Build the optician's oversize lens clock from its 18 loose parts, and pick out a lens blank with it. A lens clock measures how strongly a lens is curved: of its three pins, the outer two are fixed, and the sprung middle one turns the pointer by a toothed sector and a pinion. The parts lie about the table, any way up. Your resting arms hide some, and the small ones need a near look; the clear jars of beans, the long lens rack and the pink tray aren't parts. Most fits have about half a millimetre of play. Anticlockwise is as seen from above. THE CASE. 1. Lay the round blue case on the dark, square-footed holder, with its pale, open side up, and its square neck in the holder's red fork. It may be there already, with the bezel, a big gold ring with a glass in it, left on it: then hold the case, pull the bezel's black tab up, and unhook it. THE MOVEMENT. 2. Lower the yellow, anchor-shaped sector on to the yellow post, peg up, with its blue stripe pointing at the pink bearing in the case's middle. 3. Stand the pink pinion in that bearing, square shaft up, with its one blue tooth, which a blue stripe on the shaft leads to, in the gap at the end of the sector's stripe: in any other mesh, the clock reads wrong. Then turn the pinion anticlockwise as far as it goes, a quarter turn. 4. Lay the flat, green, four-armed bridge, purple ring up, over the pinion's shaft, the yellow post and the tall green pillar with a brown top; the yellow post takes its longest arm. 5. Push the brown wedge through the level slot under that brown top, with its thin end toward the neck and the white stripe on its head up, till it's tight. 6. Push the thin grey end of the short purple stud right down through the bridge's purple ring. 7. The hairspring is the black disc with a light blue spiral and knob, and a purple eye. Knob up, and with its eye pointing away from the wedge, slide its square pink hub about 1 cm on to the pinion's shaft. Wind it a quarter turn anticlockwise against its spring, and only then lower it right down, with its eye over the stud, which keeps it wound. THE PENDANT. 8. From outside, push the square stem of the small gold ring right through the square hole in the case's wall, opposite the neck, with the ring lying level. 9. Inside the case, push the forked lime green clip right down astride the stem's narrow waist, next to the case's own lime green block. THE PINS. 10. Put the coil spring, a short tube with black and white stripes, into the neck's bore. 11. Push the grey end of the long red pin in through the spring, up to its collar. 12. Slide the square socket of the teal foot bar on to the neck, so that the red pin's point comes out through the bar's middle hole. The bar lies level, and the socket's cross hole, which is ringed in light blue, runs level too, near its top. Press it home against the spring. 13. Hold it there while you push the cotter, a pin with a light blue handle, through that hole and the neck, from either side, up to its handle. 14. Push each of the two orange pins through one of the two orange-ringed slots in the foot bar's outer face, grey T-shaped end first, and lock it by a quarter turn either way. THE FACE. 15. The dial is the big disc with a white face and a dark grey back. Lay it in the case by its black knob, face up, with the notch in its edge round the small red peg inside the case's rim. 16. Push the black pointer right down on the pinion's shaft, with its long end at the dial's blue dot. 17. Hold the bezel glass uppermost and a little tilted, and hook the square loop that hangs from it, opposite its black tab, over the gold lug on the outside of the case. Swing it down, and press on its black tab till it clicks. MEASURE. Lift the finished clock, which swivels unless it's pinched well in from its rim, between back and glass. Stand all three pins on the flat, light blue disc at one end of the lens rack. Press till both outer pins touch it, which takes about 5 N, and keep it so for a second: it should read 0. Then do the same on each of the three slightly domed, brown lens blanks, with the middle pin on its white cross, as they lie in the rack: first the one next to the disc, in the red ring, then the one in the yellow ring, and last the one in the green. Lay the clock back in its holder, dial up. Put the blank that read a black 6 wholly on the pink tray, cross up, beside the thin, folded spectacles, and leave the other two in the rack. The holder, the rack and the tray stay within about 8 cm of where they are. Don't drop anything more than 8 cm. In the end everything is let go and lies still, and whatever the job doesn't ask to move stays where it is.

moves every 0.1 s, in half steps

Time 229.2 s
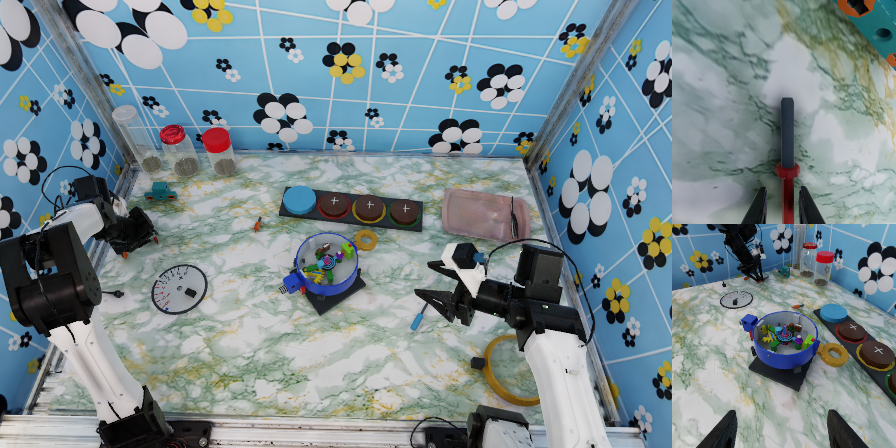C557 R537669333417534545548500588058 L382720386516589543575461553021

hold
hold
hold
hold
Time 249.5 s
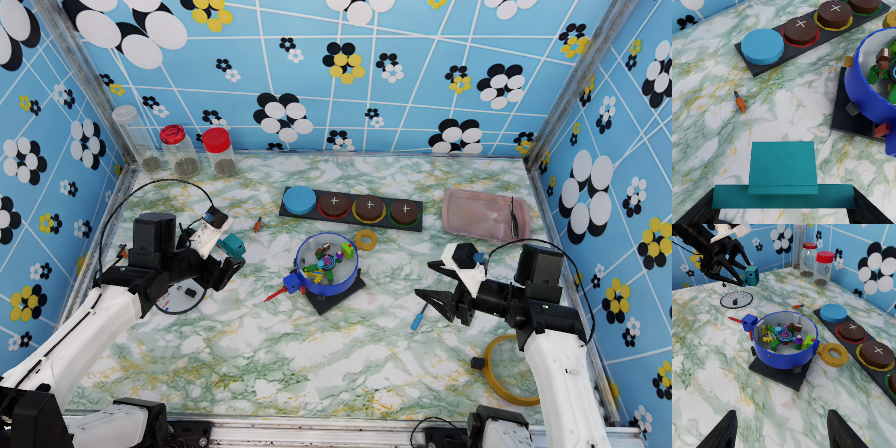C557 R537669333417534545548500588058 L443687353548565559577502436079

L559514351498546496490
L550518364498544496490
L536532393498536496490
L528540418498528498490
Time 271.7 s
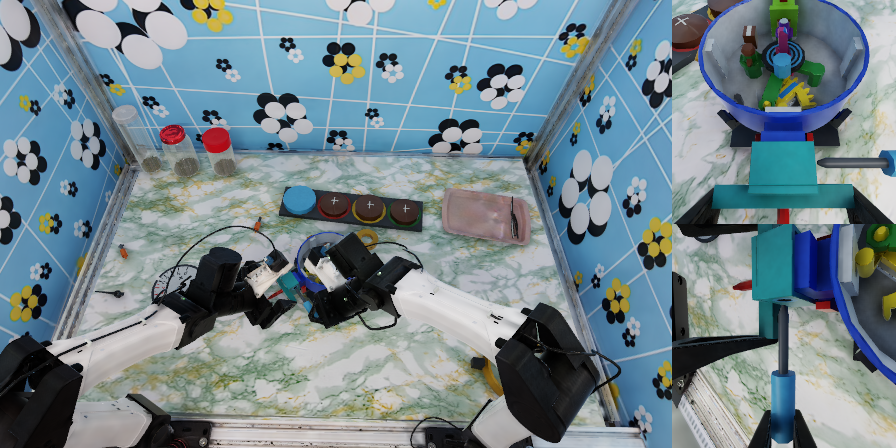C557 R487699326441581502571550550013 L470702342563563545558501419079

hold
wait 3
R498500500
R496500504498500498490
R494502506
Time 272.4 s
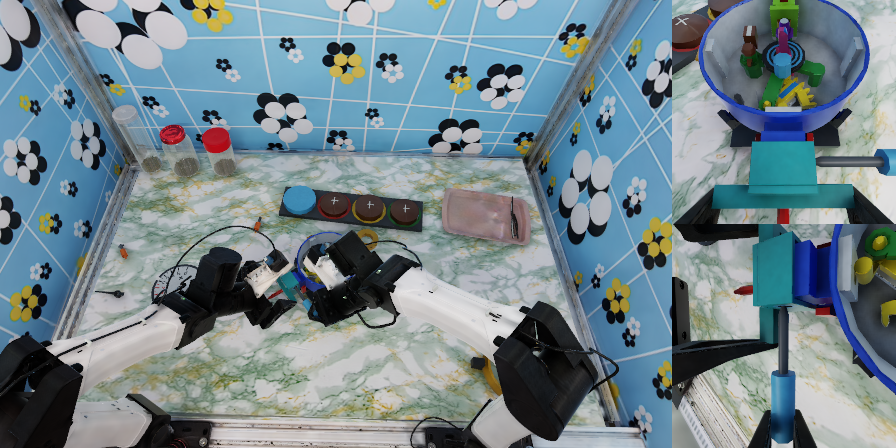C557 R486698326441581502571550550013 L470702342563563545558501419079

R494502504
R496500504
R496500504496500498490
R498500504
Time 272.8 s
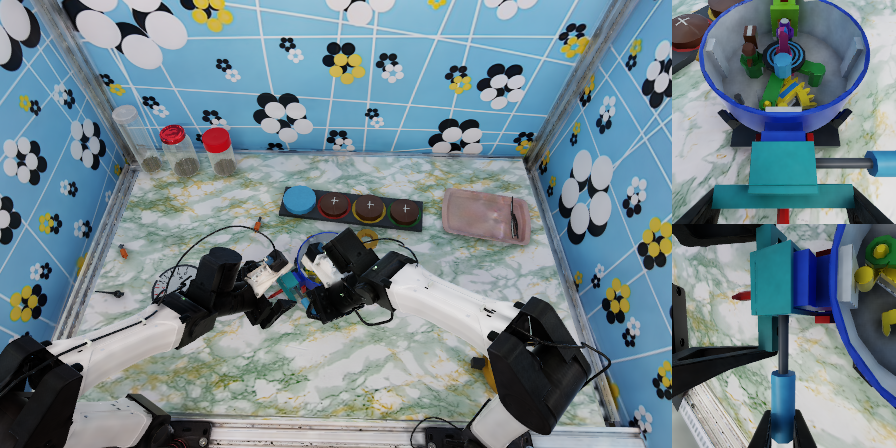C557 R485699327442581501571550549013 L470702342563563546558501419079

hold
hold
hold
hold
R494502506
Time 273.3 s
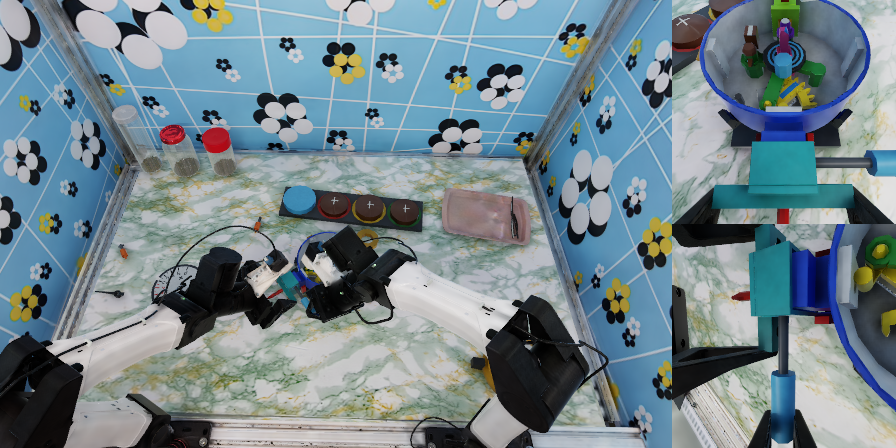C557 R485698327442582500571550549013 L470702342562563546558501419079

R491500511
R487502517
R485502519
R485502519
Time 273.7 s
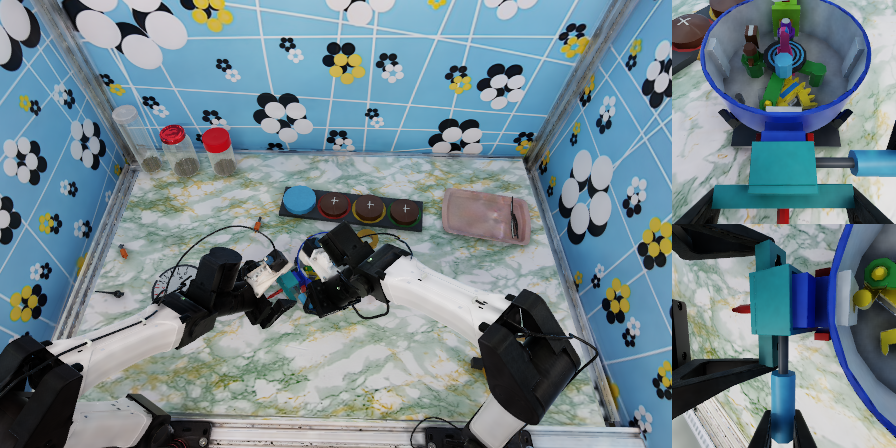C557 R484698330442582500571551549013 L470702342562563546559501419079

R487502517
R493502511
R493502509502500500490
R493502509
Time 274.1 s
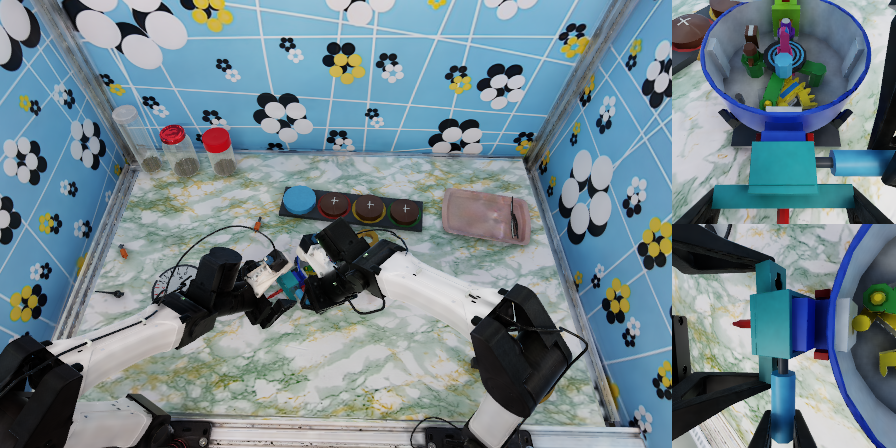C557 R482698332442581500571551549013 L470702342562563546559501419079

R493502509
R491500513
R491500513
R493500511
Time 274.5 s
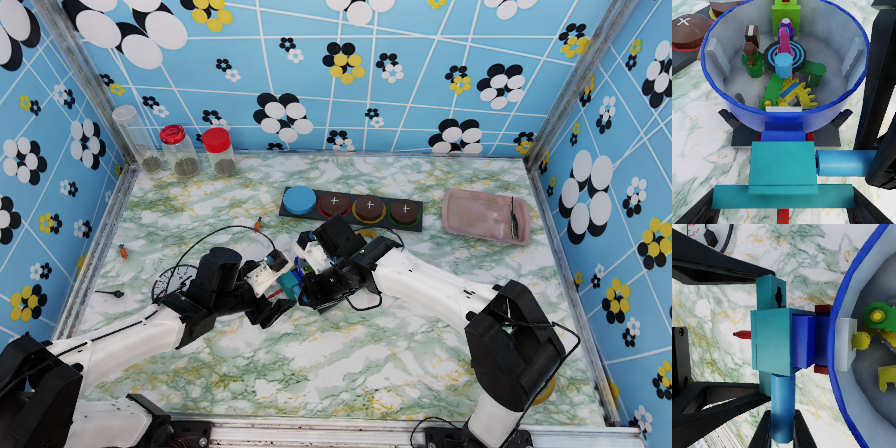C557 R481698334442581500571550549013 L470702342562563546559501419079

R496500504
R496500504
R496502504
R496500504
R496500504
R494500504
R496502504
R496502504
R496502504
R496500504
R496500506
R496500506
R496500504
R496500506
R495500508
R495500508
R495500508
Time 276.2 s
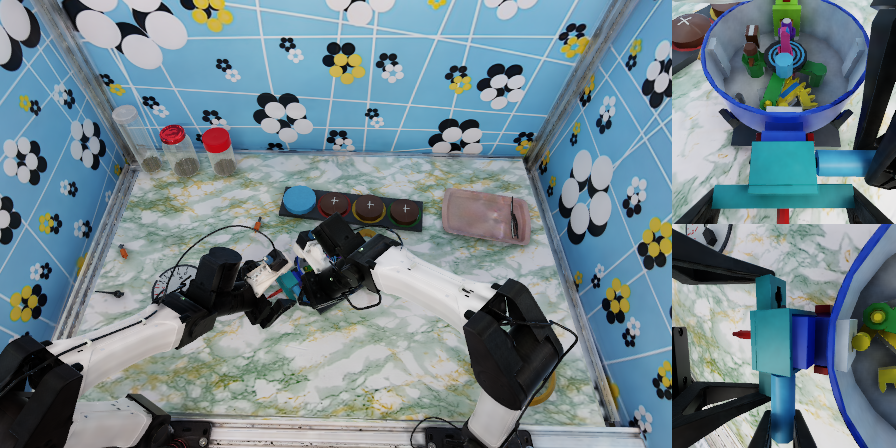C557 R481698334442582500571550549013 L470702342562563546559501419079

R495500508
R495500508
R494500506
R495500508
R495500508
R497500508
R494500506
R494500506
R494500506
R497500508
R497500508
R495500510
R493500511
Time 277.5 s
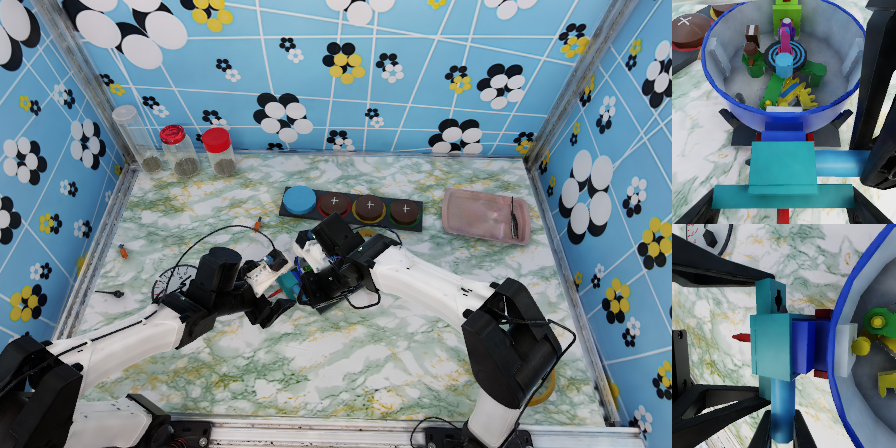C557 R480699334442582500571550549013 L470702342562563546559501419079

R495500508
R495500508
R495500508
R495500508
R495500508
R495500508
R495500508
R495500508
R495500508
R495500508
R495500508
R497500508
R497500508
R496500506
R498500502500500500490
R498502502500500500514
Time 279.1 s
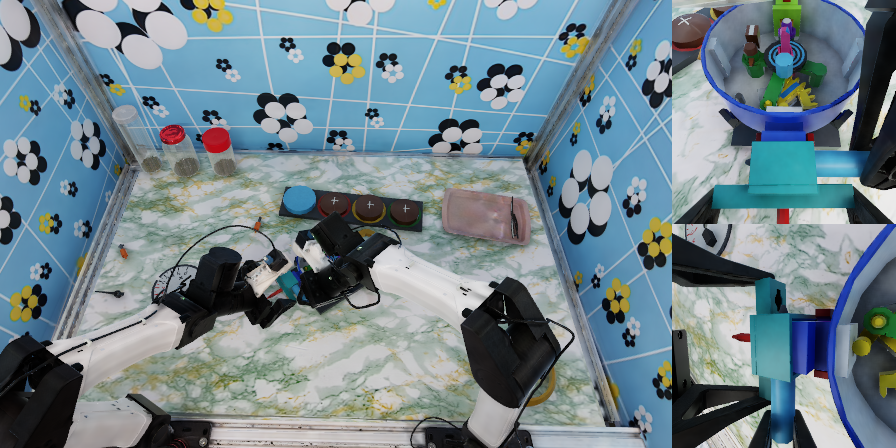C557 R480699334443582499571550549013 L470702342562563546559501419079

R498500504502500500506
hold
R506496494
R511496489
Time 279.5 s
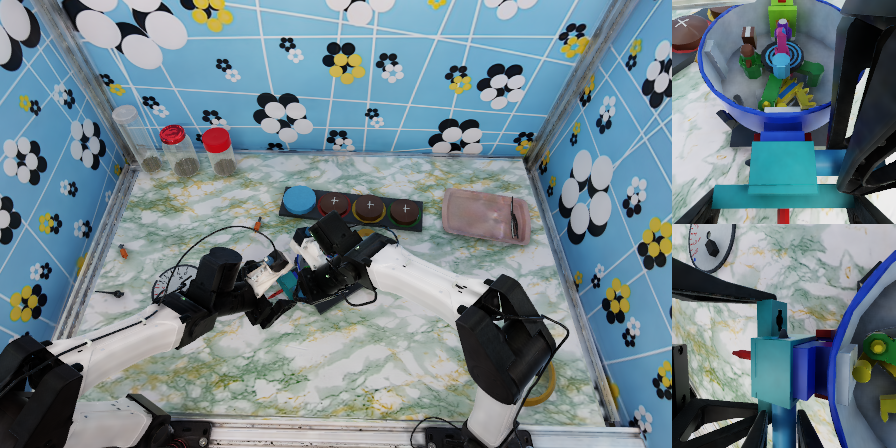C557 R478699337441581502570550550019 L470701342563563546558501418079

R513498487
R513498487
R511498489
R509496489
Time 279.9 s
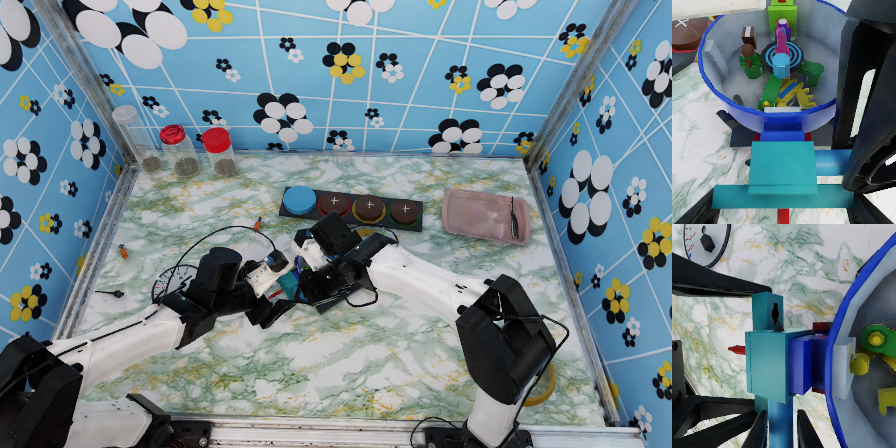C557 R479700336442582500571550549019 L470701342563563546558501418079

R508494493
R504494496
R502496498
hold
